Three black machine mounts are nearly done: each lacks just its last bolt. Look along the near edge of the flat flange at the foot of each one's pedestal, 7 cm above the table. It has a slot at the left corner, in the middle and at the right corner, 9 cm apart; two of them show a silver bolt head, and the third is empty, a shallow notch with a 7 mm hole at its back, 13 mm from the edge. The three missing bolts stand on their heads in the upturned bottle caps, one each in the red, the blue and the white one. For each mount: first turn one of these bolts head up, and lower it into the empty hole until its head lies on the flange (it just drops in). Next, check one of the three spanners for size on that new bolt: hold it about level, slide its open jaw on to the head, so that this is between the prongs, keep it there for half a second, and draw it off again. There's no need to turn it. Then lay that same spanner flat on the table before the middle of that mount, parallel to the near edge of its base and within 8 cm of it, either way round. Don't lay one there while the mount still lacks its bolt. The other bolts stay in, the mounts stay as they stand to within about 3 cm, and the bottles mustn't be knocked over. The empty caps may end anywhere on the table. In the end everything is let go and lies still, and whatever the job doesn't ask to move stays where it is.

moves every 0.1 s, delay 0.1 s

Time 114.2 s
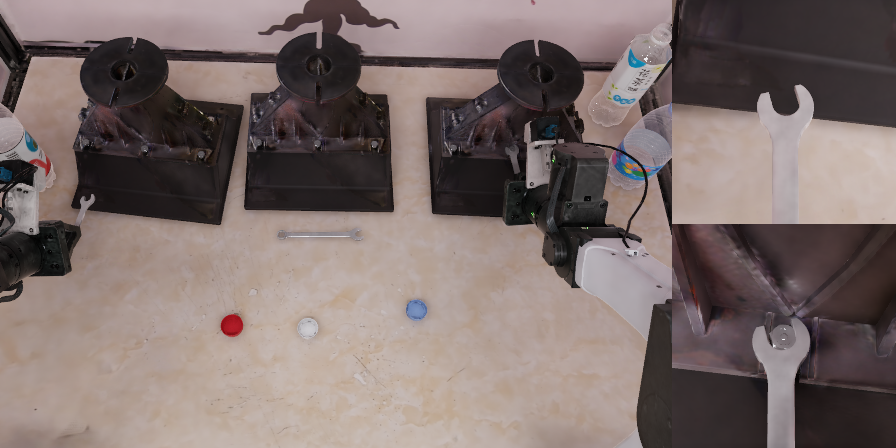C564 R573700369495566575600499508008 L408696345520574564598478495008

R498499502 L482483546509495504493
R499499502 L489483542509495504493
R499498502 L489479533511495505493
R499498502 L486476527512496507493
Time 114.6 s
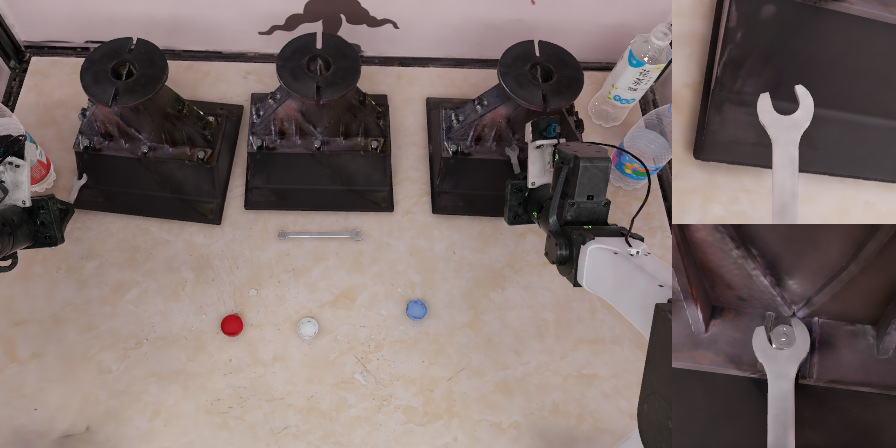C564 R573700369494566575600499509008 L406698354521575562597475499008

R499498502 L483475524512496508493
R499498502 L483475522512496509493
R499499502 L484475522511497509493
R500498502 L483476522511497509493
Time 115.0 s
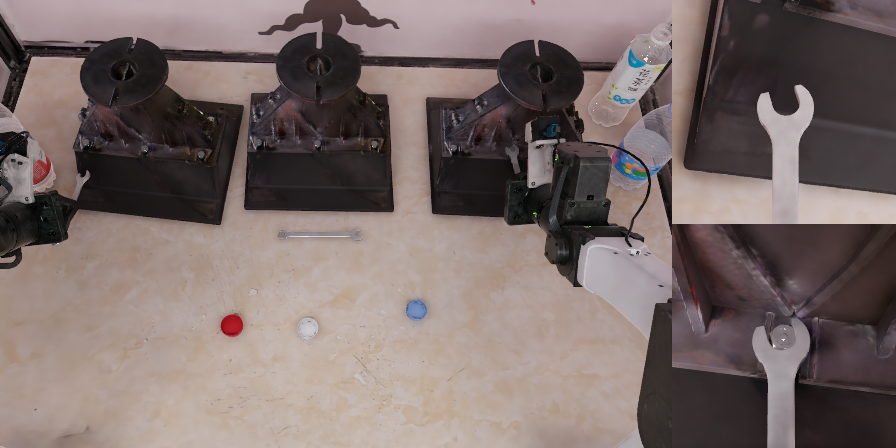C564 R573700369494566575600499509008 L406698355521575563596474500009

R500498502 L484477520511497508493
R499499502 L488483515509498507493
R499499502 L493490509506499504493
R499498502 L496493505504500503493
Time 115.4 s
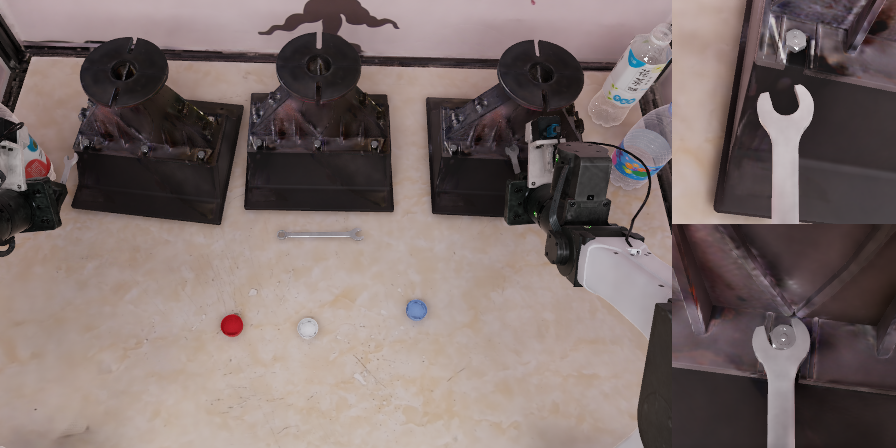C564 R573700369494566575600499509008 L403694359515571569598479500009

R500498502 L498495503
R499498502 L500497501
R499498502 L501498500
R499498502 L501498499
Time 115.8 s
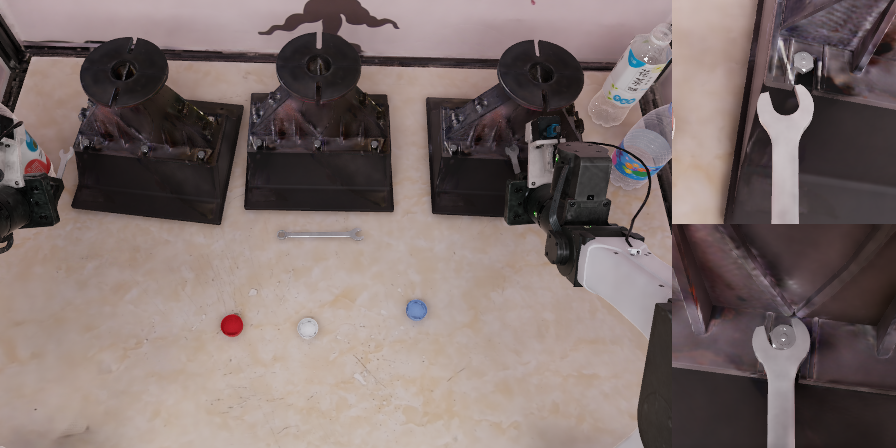C564 R573700369494566575600499509008 L403693360514569571598481500009

R499499502 L501499499
R499498502 L501498499
R499498502
R499498502
R500499502
R499499502
R499498502
R499498502
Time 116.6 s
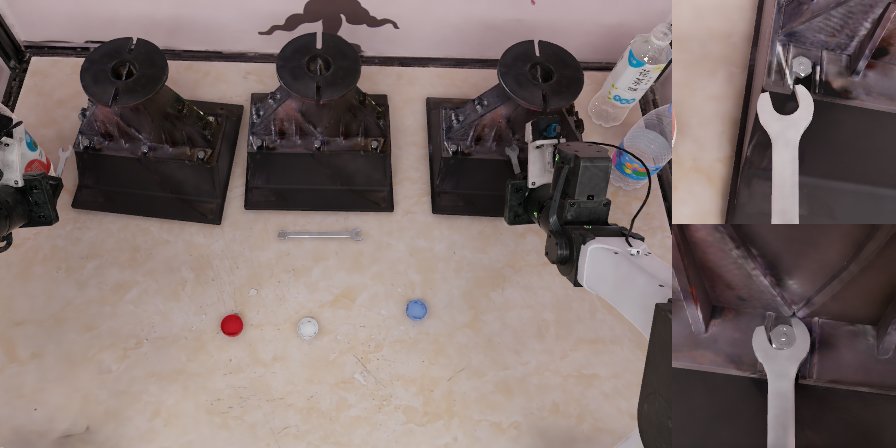C564 R573700369494566575600499509008 L403692360514569571598481499009

R499498502
R499498502
R499498502
R501498497 L503502509
R503497491499499500493 L504502518500499500493
R503490482499498501493 L505505522
R502484472499495503493 L504513520
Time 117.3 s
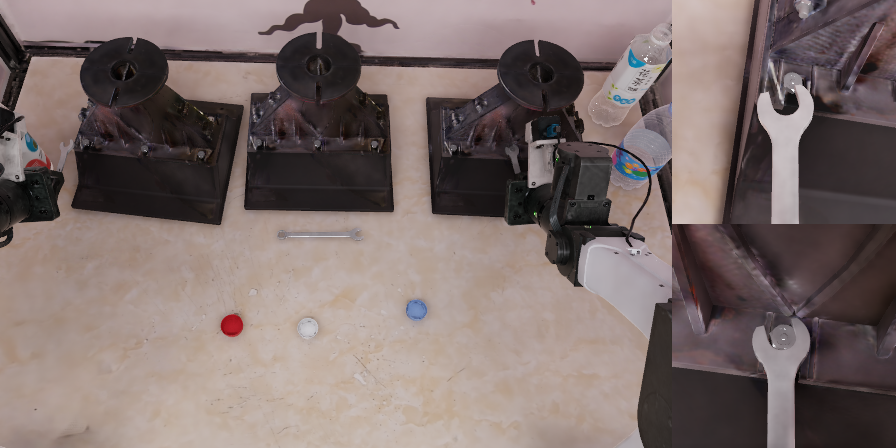C564 R573700369493566575600499510008 L404690363514568572598482498009

R498484466501482502493 L501520513498497499493
R492485466505469501493 L498520509498497499493
R490492473508458499493 L496518507499497499493
R487496477510452497493 L497518506
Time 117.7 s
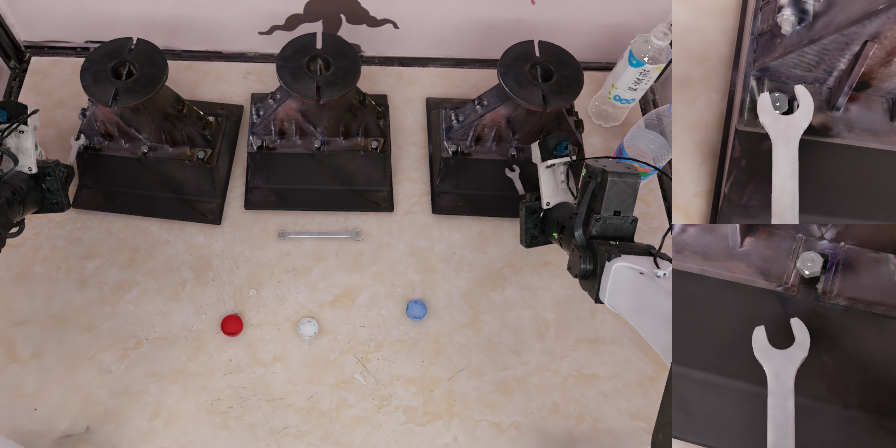C564 R574700359479569569597503526008 L405693366514569571598482497009

R486499480511447496493 L497519503499497499493
R485505480510444495493 L498521501498497498493
R487503483511445494493 L499521499497498498493
R488500482512446494493 L499521498496498498493
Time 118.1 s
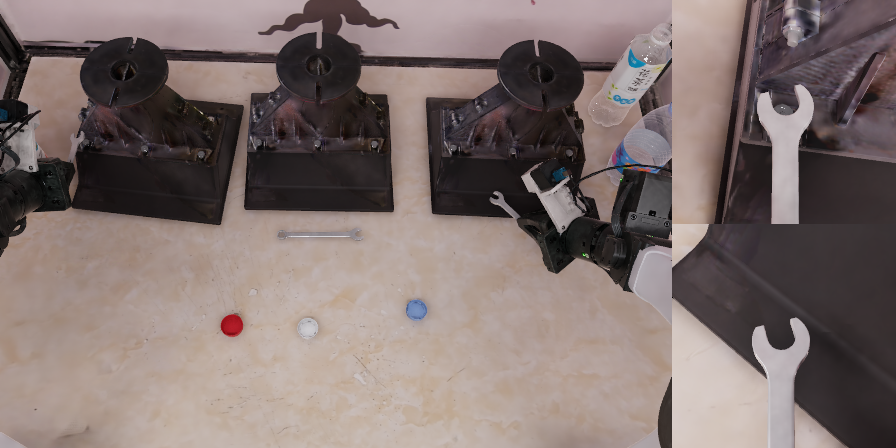C564 R573705353451569554574500567008 L405694367514567573598482497009

R489500482513449494493 L499520498496498498493
R491502483512452494493 L499518498497498498493
R493509486513456494493 L500518498497498498493
R495513490514459494493 L500518498497498498493
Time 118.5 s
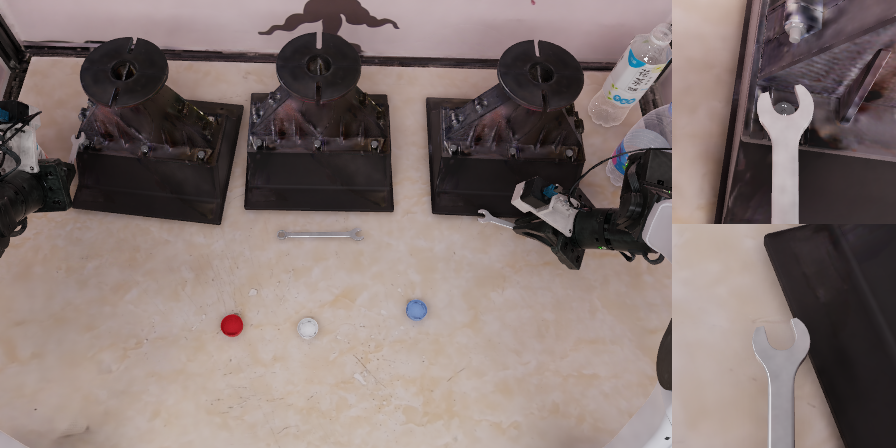C564 R571708353435569532533488594008 L405695368514568572598482497009

R497515493512471496493 L500516497497498499493
R498514497511482498493 L499509498
R498508496507491500493 L499502500
R498504498504495500493 L499502499
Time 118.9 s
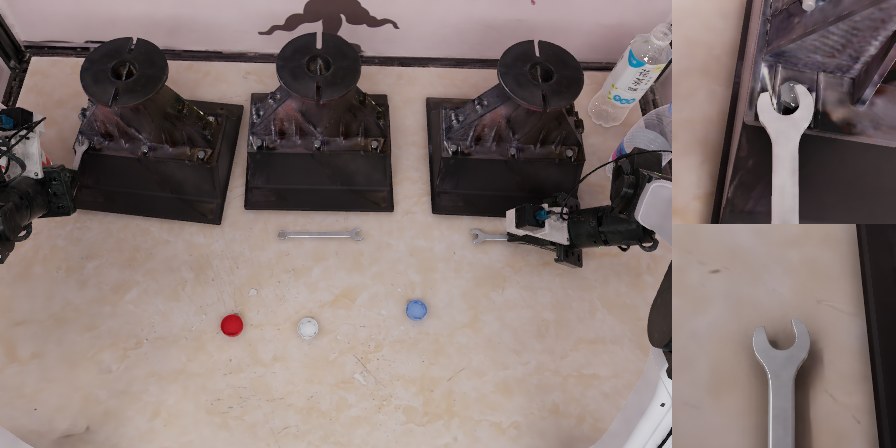C564 R571715352431570519504478597008 L405698367514569571598481499009

R499501498502498501493 L500502499
R499500498 L500502499
L500502499
L501502499
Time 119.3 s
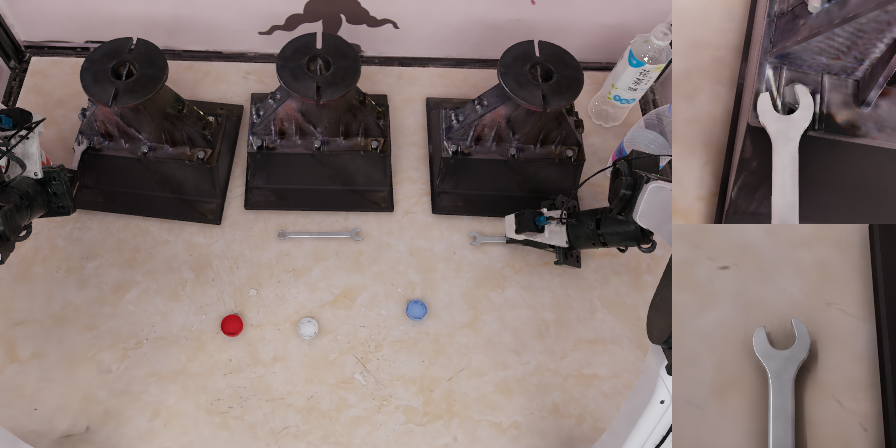C564 R570716351430569519501475597008 L405698367513569571598481500009

L500502499
hold
L500502499
L500502499
L500502499
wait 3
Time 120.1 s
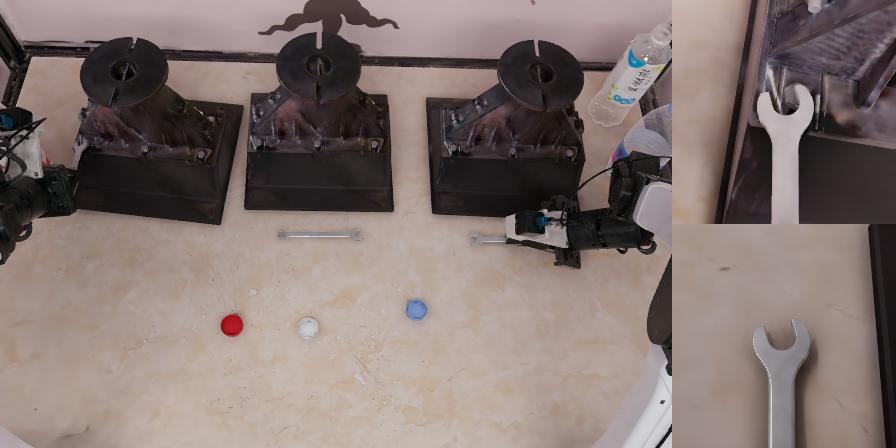C564 R570716351429568519502475597008 L405698367513569571598481500009

hold
hold
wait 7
R501499500500500499519 L503501500
R501499500500500499519 L505501501499502501493
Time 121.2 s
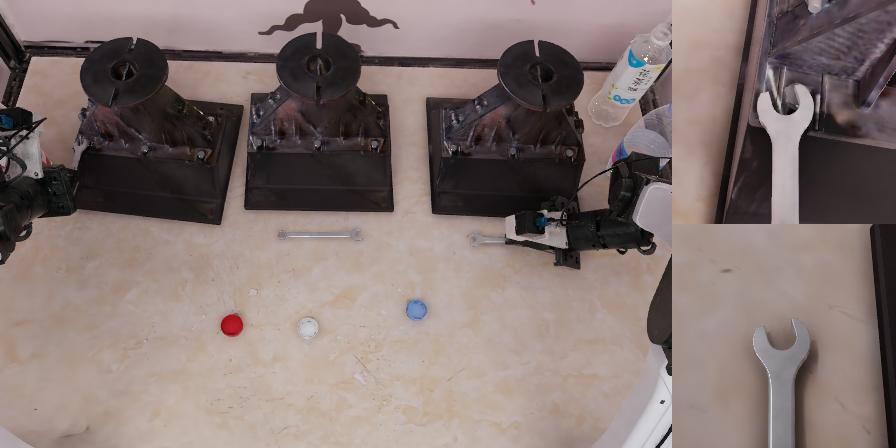C564 R570716351429568519502475597010 L405698367513569571598481500009

R500493499500500500514 L507501501500502502493
R498485500 L509501502500503503493
R499474503503503502500 L511501501500504504493
R500465507506505502500 L512501500500505504493
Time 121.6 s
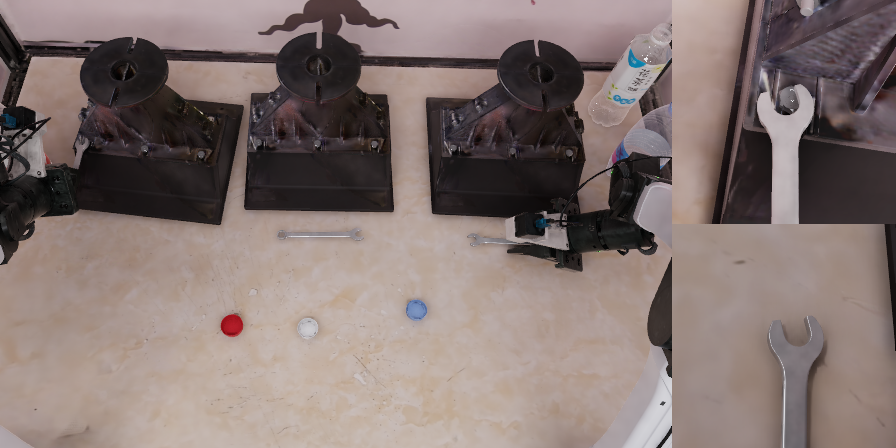C564 R571716350431570518501477597026 L405698368512569571599483499009

R503463505507515503500 L510501499500505503493
R505466501507524505500 L507501498500505503493
R508473496505533507500 L506501498500509506493
R511474499506539508500 L504502499501512509493
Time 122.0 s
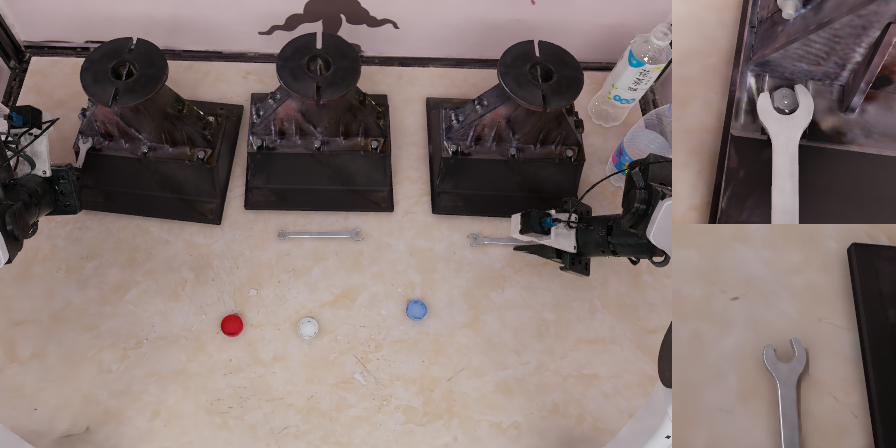C564 R571707346434570529515474595026 L406698368511569572599486497009

R514476497504546509500 L503502499501515512493
R516476494503552510500 L502503499501516513493
R519477489501557511500 L502502500500514509493
R521477487500561511500 L503498502501510505493
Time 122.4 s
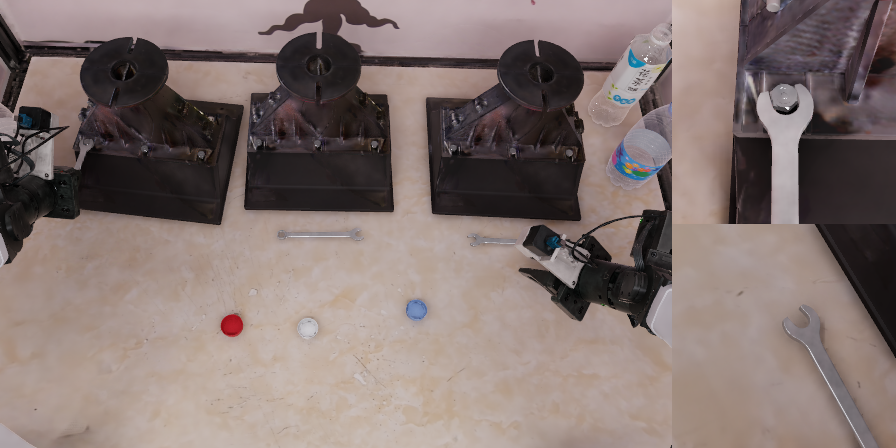C564 R573704335450569553556479580026 L405699368510569571599498488009

R522478484499563511500 L502497504500507502493
R520481480499563511500 L500497506500506500493
R512477483501557516500 L500497505500505500493
R504474484503552520500 L503497503500505499493
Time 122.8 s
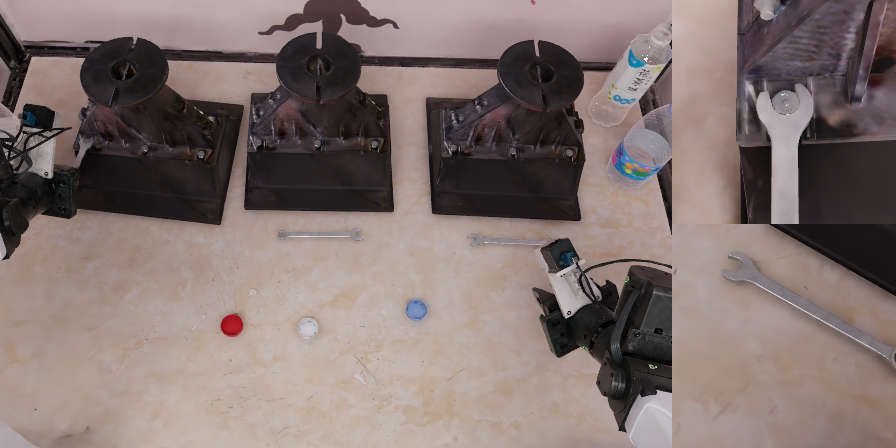C564 R576699325482568571591485538026 L404699369511570571599501484009

R503481493503537517500 L503497503501504500493
R506490499501524512500 L504497503501503499493
R510498504500515507500 L504497503501503499493
R506497506501508504500 L503497502501503499493
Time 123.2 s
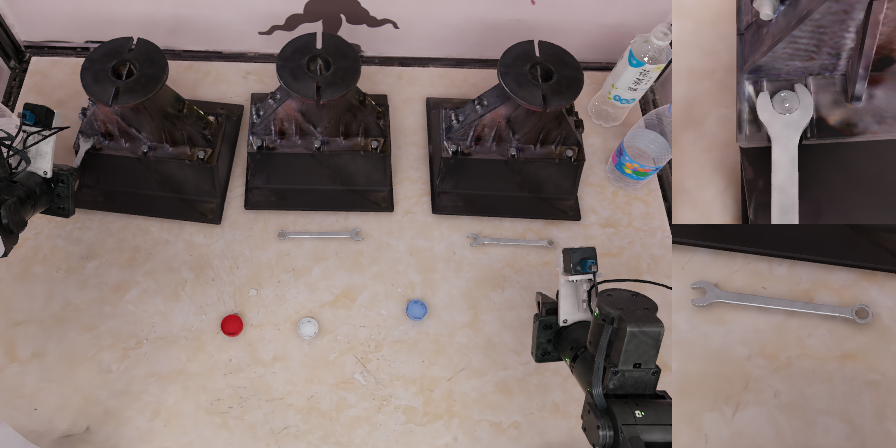C564 R575694320498566575600496506026 L404699369511570571598501483009

R502493508504505503500 L503497502
R501491509505503503500 L503497502
R500491509505501502500 L503497502
R499491509505500501500 L502497502
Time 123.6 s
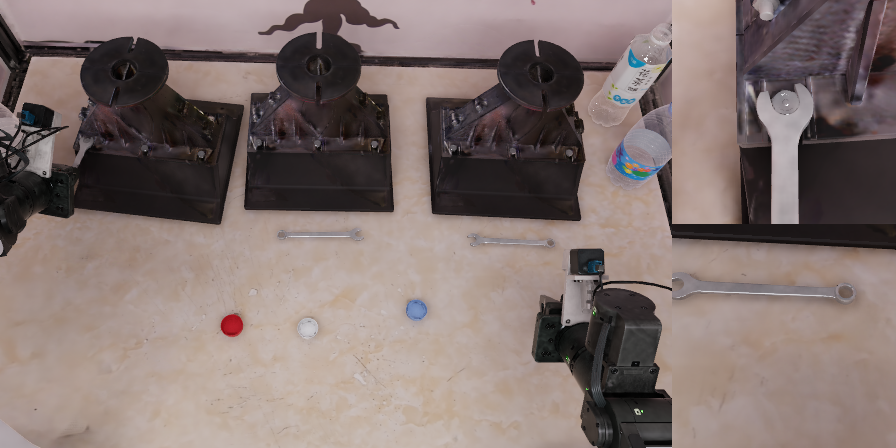C564 R577695319501567574600499500026 L404699369512570570598501482009

R498492507504499500500 L502497502
R498493505503499500500 L502497502
R499495503 L502497502
R499496502 L502497502
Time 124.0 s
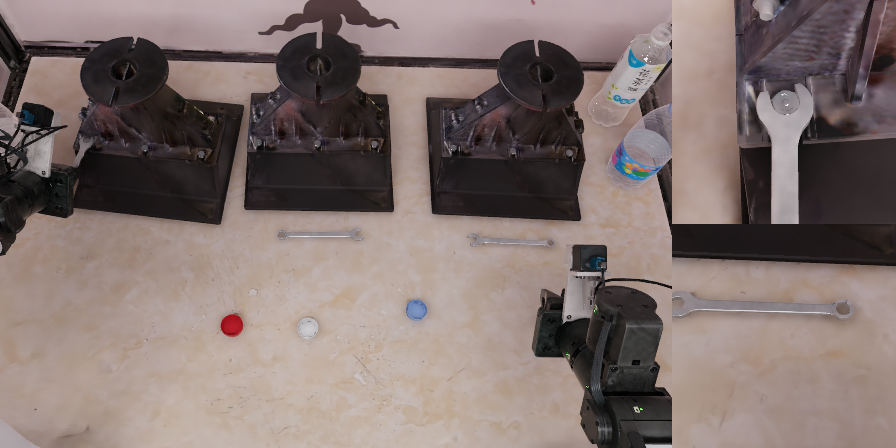C564 R577694321501565576600499499026 L404699369513570570598501481009

R499497501 L502497502
R499497501 L502497502
R500497501 L502497502
R500497501 L502497502
L502497502
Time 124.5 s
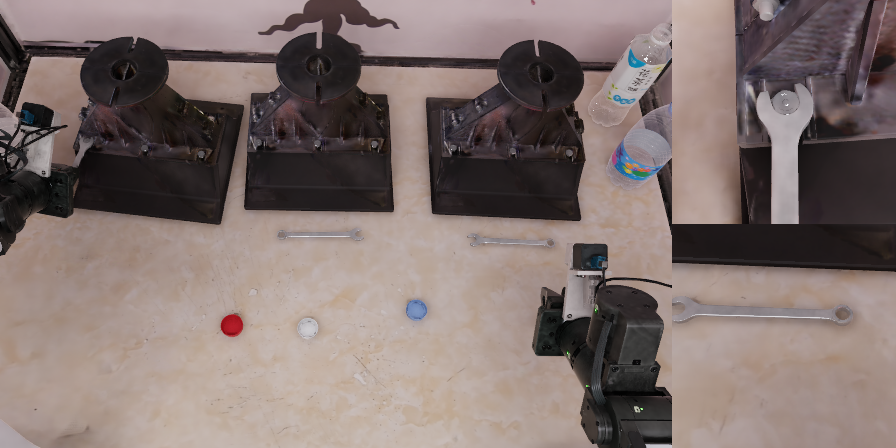C564 R577694321501564577600499499026 L404699369513570570598501481009

L502497502
L501497502
L501497502
L501498501
L501498501
L501498501
L501498501
L501498501
L501498501
L501498501
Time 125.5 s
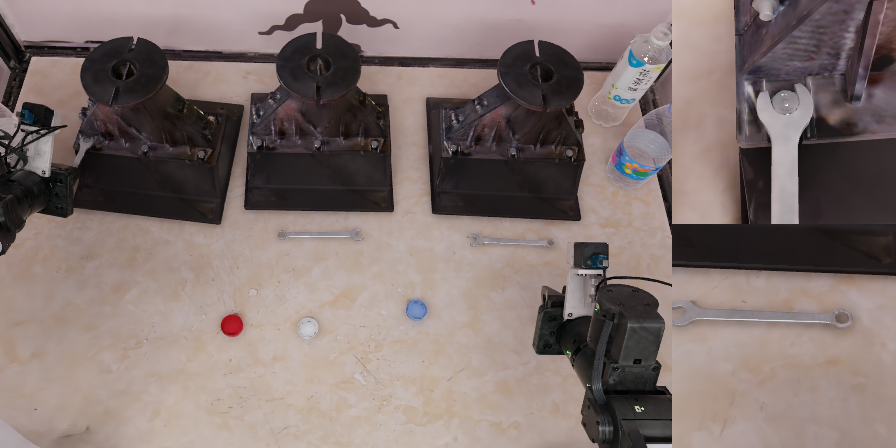C564 R577693322501564577600499499026 L404699369513570570598501481009

L501498501
L501498501
L501497495
L501496489500501500493
L498489480500499502493
L494482471500497504493
L495482468501483505493
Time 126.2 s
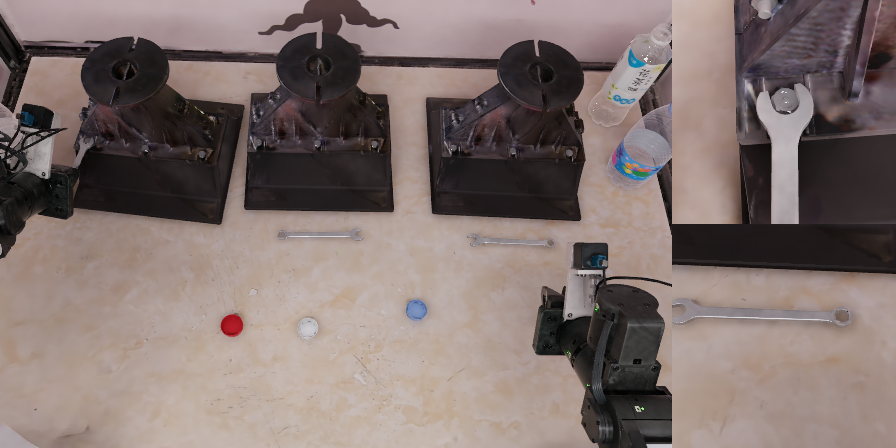C564 R577693321501564576600499500026 L405698368513569571598501480008

L493487470502469506493
L493500474500457506493
L488507478500449505493
L482510478500443506493
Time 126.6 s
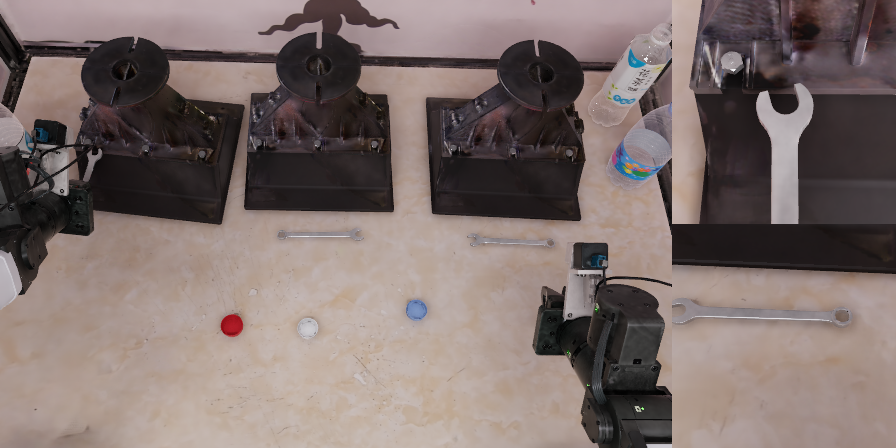C564 R577693321501564576600499500026 L413696360502569573600503494008

L480511474500438507493
L481510470501435509493
L482515465499433510493
L483514466499434510493
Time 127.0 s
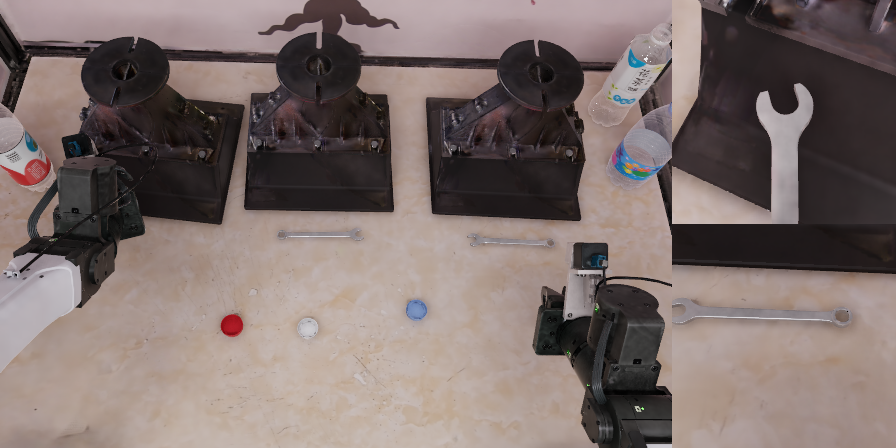C564 R577693321501564576600499500026 L421701356473571565594504535008

L483508466500436511493
L481502467502440512493
L480499467502445513493
L480498467501451514493
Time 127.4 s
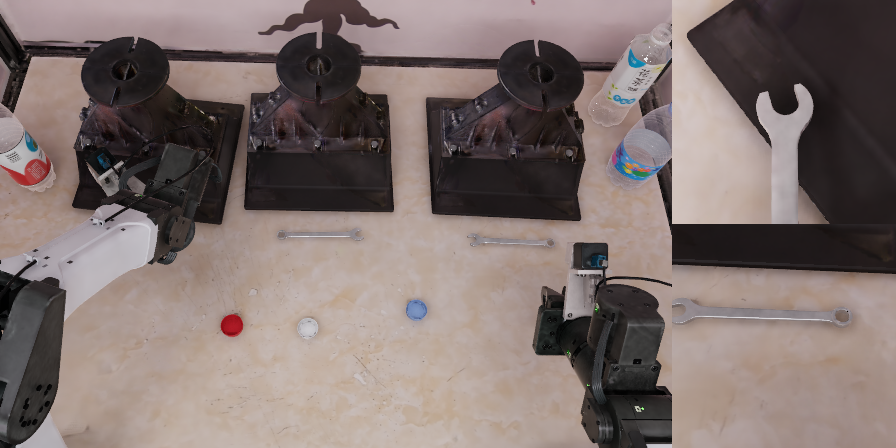C564 R577693321501564576600499500026 L428708355448575542565504576008

L481496467501455515493
L482500472502458515493
L484504477503461515493
L481507483504472515493
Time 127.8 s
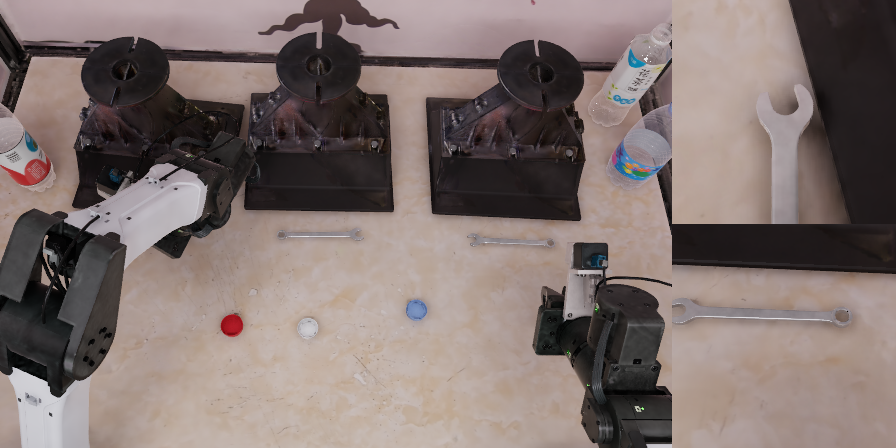C564 R577693321501564576600499500026 L433713353437575519530500596008

L478507486504482514493
L476501485501490514493
L477503483497494512493
L477503483494496512493
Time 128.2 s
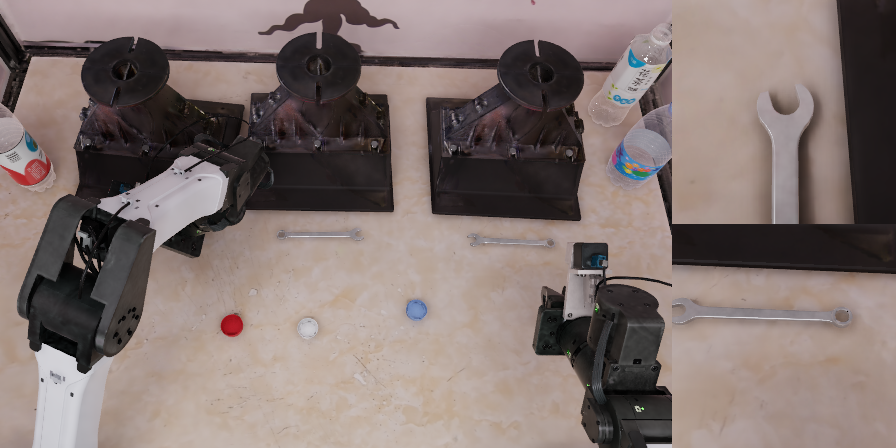C564 R577693321501564576600499500026 L434717354433573515513493599009

L477502483493496512493
L477502483493497512493
L477502483493497511493
L477502483492497511493
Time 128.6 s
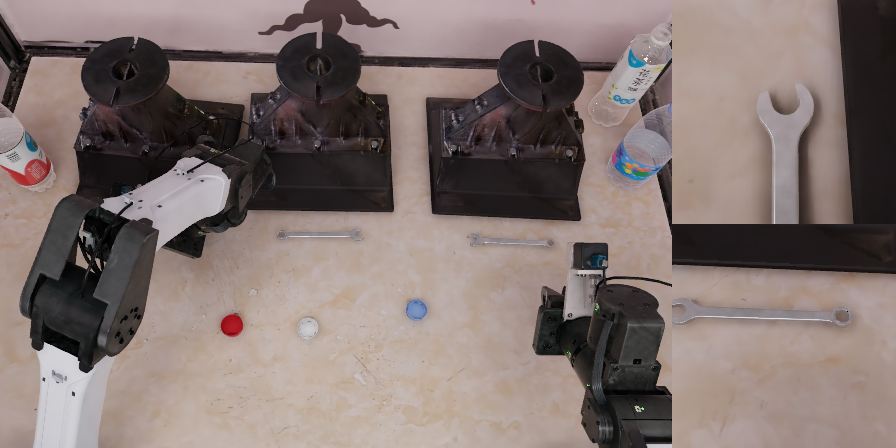C564 R577693321501564576600499500026 L434717354432572515513491599008

L477502482492497511493
L478501483492497510493
L481499485493497508493
L487497489495498505493
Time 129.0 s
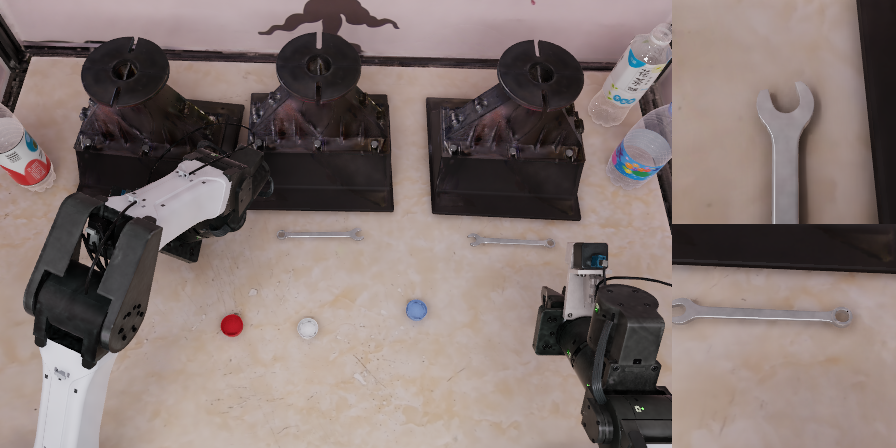C564 R577693321501564576600499500026 L431718352428569512512495599008

L492496492496499504493
L495496495497500503493
L498496498
L499496500
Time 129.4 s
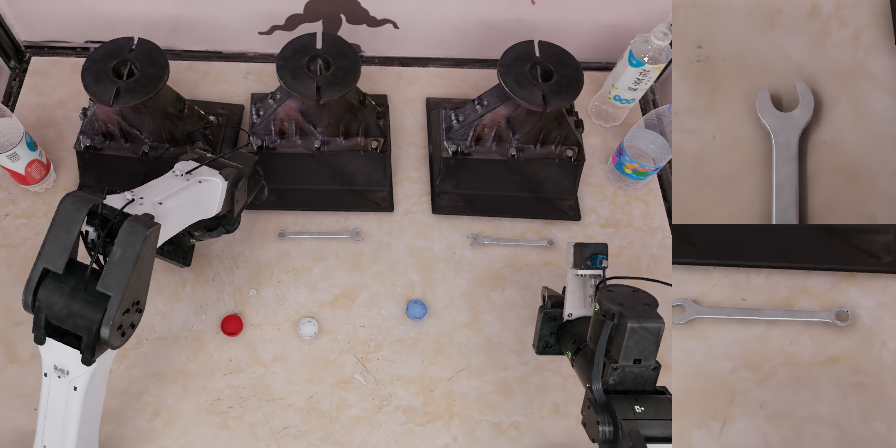C564 R577693321501564576600499500026 L429718349426567508509498600008

L499496501
L499496502
L500497503
L500497503
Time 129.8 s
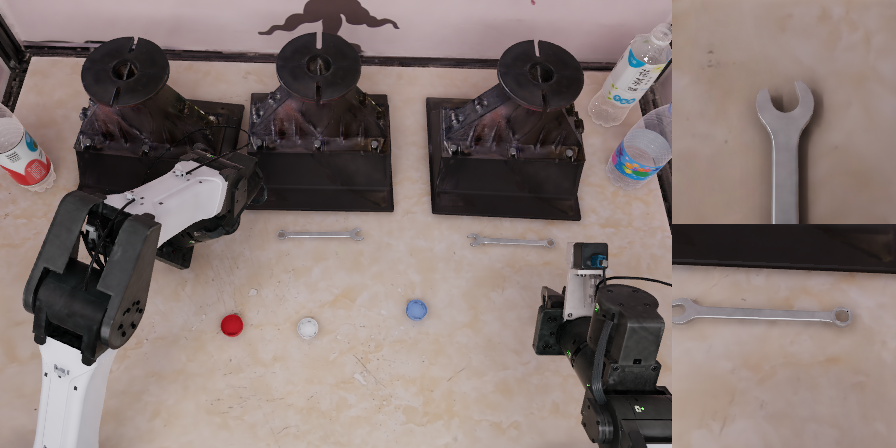C564 R577693321501564576600499500026 L428718349426566507509500600008

L500497504
L500497504
L500497504
L500497504
L500497504
L500497503
L501498503
L501498502
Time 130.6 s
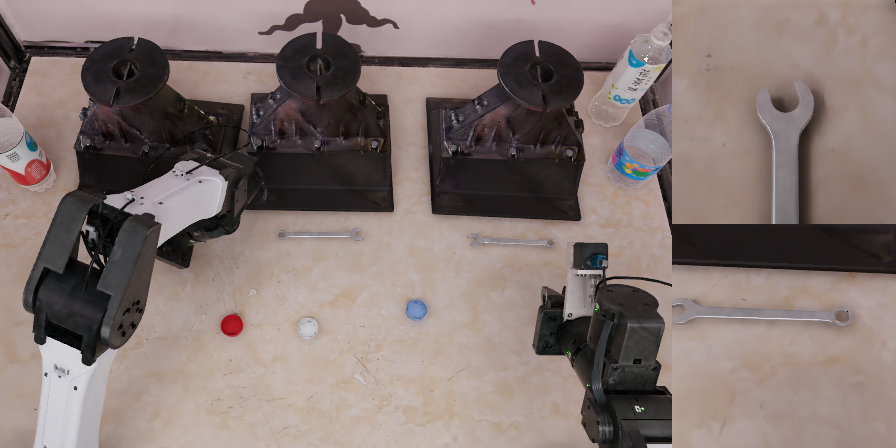C564 R577693321501564576600499500026 L428718349425566507510500600008

L501498502
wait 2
L501499501501500499519
L501499501501500499519
L501499501501500499515
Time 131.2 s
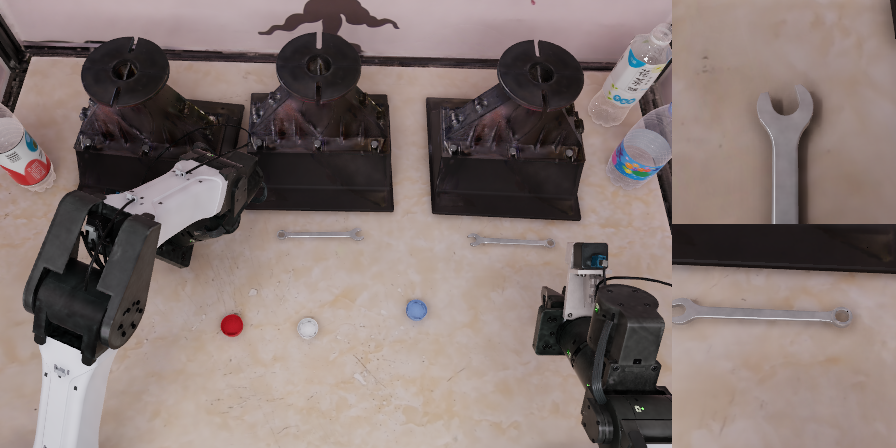C564 R577693321501564576600499500026 L428718349425566508510500600018

hold
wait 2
L500493499
L499486499500500500500
L500476501503504500500
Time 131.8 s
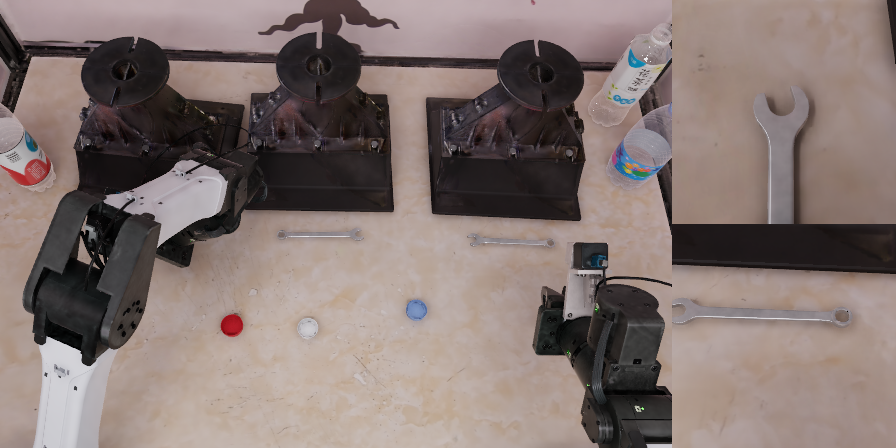C564 R577693321501564576600499500026 L428717350425566508510499599026

L501466503505507499500
L502465500507516499500
L503471498508523500500
L504479493506530500500
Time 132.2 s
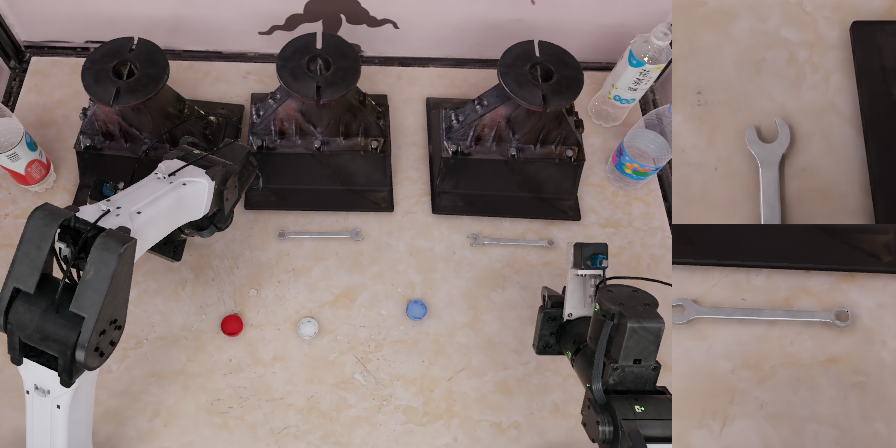C564 R577693321501564576600499500026 L427708349428567517518494598026

L508483496506535500500
L511484495506542500500
L513482494505548499500
L515483487503556499500
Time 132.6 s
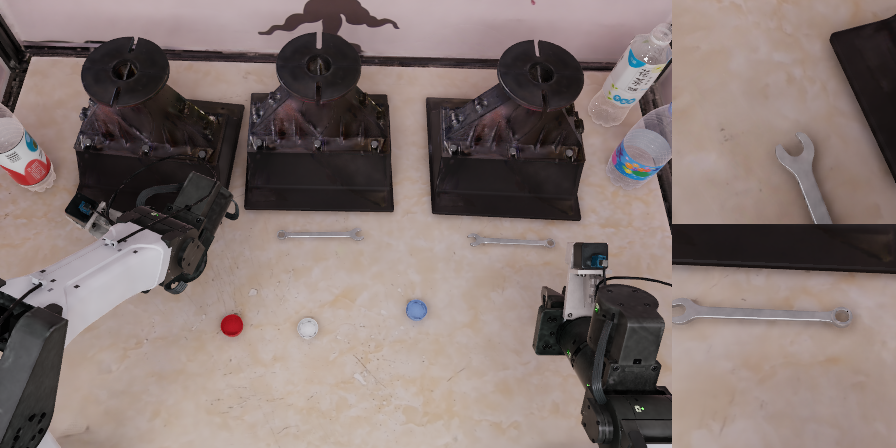C564 R577693321501564576600499500026 L425703340437566541549492587026

L519483484501562499500
L520485480500566500500
L522486478499569501500
L513484481501561506500
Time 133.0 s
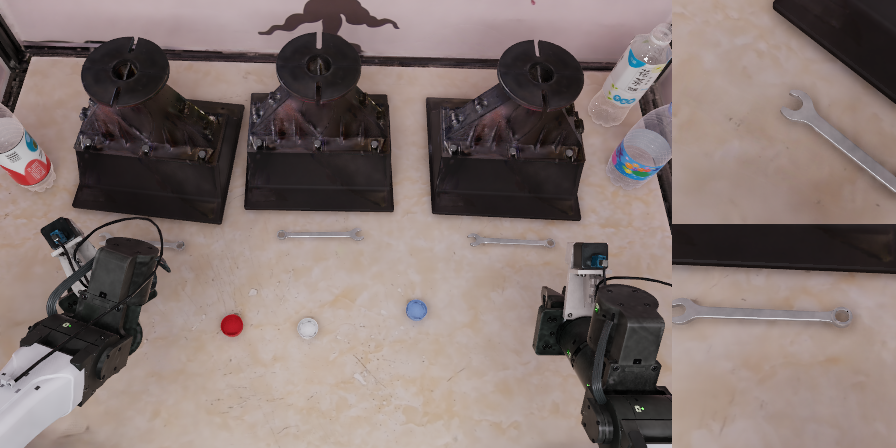C564 R577693321501564576600499500026 L423698328467567566586492551026

L504482484503553511500
L509491491502539510500
L516500497499529506500
L523505501499521502500
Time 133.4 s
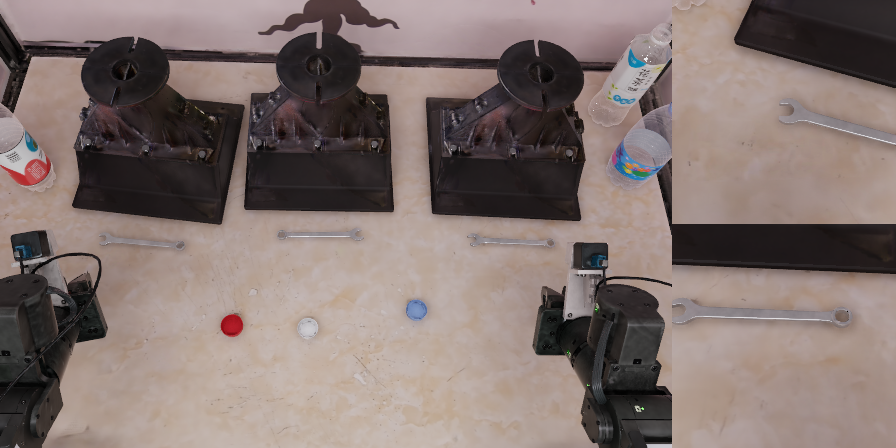C564 R577693321501564576600499500026 L418691323488562577599500516026

L518506503499514499500
L514501504501509498500
L512500504502507497500
L509498505503505497500
